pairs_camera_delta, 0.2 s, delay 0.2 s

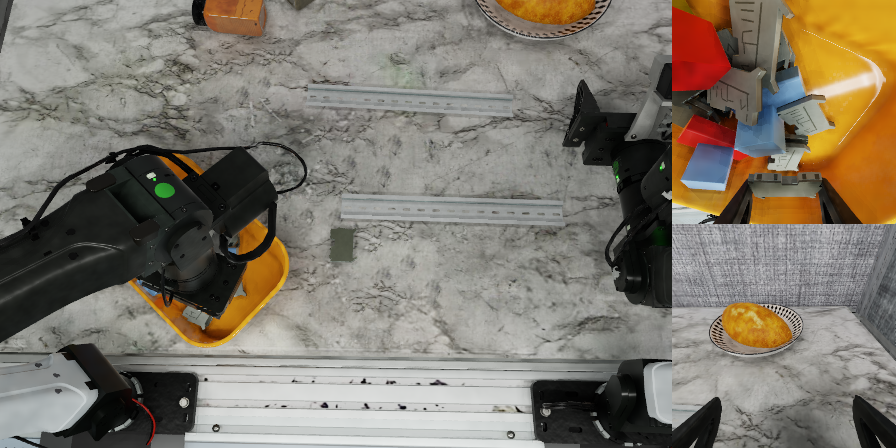R 346 -160 665, 6 -88 47, 100 3 -7, 92. L -161 77 663, -9 35 93, 92 39 -6, 46. Camera 712, -5 -30 -95

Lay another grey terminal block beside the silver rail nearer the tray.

R: position x=+0 y=+0 z=+0 | L: position x=+40 y=-20 z=-32 rotation rx=-2.9 ry=+2.6 rz=+17.0 grip=-11
